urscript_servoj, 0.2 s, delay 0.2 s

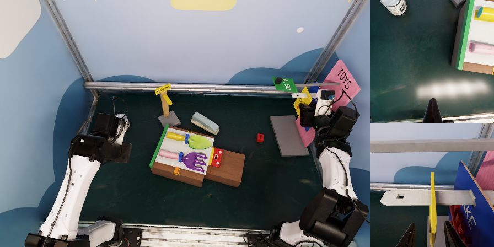R joints -25 87 68 0 -29 -8, 456 -424 286, 95 10 -29, 10 -99 -3, 34. L joints -6 70 78 -76 0 -2, 250 274 235, 37 -3 -93, -9 -100 -1, 0. Camera -100 17 963, 56 4 -83, 4 -100 -1
servoj([-0.4314, 1.5109, 1.1867, -0.0084, -0.5099, -0.1407]) # right
rq_move(167) # right
servoj([-0.1055, 1.2164, 1.3690, -1.3268, -0.0080, -0.0331]) # left
rq_move(255) # left

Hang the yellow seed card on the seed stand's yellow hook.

servoj([-0.4276, 1.5199, 1.1933, 0.0361, -0.4923, -0.1175]) # right
rq_move(169) # right
